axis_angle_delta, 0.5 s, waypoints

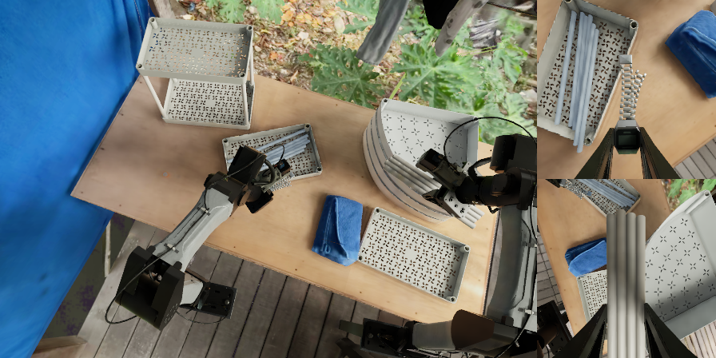R 340 -227 259, 25 37 -90, 91 -42 8, 46. L 298 158 100, 31 -29 -90, -70 -72 -1, 33. Camera 20 89 1021, 32 7 -94, 21 -98 1

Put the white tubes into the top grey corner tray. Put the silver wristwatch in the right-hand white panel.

right position: 12.8 -0.5 -2.1; rotation: -0.02 0.06 -1.00 22.7; gripper: 3.9
left position: -2.1 -15.2 0.7; rotation: 0.01 0.03 -1.00 17.5; gripper: 2.3
